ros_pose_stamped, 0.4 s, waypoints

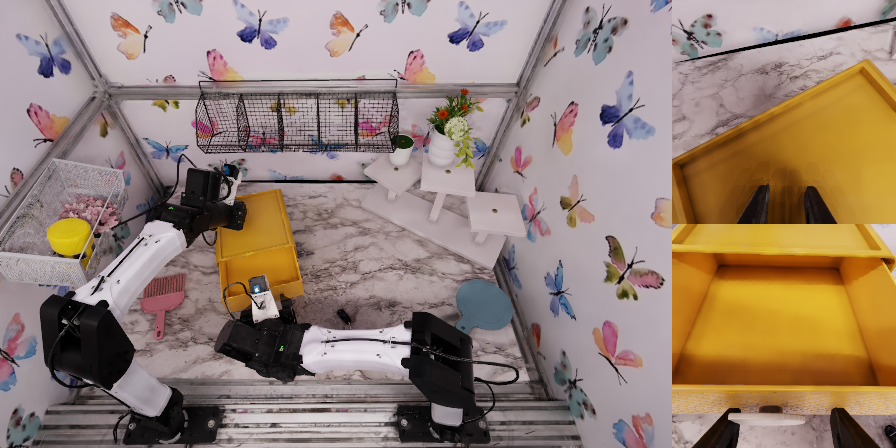R 216 89 182, 85 20 -49, 25 -97 4, 57. L 449 186 237, 70 -18 -69, -26 -97 0, 21. Camera -117 -62 893, 62 0 -78, 0 -100 0
right_pose: {position: {x: 0.2163, y: 0.0890, z: 0.1824}, orientation: {x: -0.855, y: -0.120, z: -0.502, w: 0.049}}
right_gripper: {position: 0.0571}
left_pose: {position: {x: 0.4485, y: 0.1860, z: 0.2370}, orientation: {x: 0.913, y: -0.119, z: 0.388, w: 0.048}}
left_gripper: {position: 0.0208}

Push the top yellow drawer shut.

right_pose: {position: {x: 0.2711, y: 0.1143, z: 0.1972}, orientation: {x: -0.843, y: -0.118, z: -0.520, w: 0.064}}
right_gripper: {position: 0.0583}
left_pose: {position: {x: 0.4356, y: 0.1907, z: 0.2104}, orientation: {x: 0.930, y: -0.121, z: 0.344, w: 0.044}}
left_gripper: {position: 0.0198}
